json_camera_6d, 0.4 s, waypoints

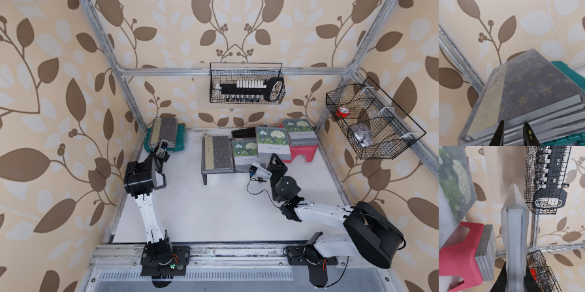R 243 48 797, 5 -82 57, 2 -57 -82, 12. L -334 -6 1016, -9 -78 62, 87 25 44, 19. Camera 887, -1 -63 -77
{"right": {"position": [0.243, 0.048, 0.797], "rotation": [-0.999, -0.052, 0.012, 0.020, -0.573, -0.820], "gripper": 0.012}, "left": {"position": [-0.334, -0.006, 1.016], "rotation": [0.493, -0.577, -0.651, 0.865, 0.247, 0.436], "gripper": 0.019}}

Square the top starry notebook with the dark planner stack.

{"right": {"position": [0.349, 0.006, 0.851], "rotation": [-0.999, 0.035, -0.031, 0.002, -0.622, -0.783], "gripper": 0.000}, "left": {"position": [-0.333, -0.011, 1.022], "rotation": [0.492, -0.570, -0.658, 0.866, 0.245, 0.435], "gripper": 0.018}}
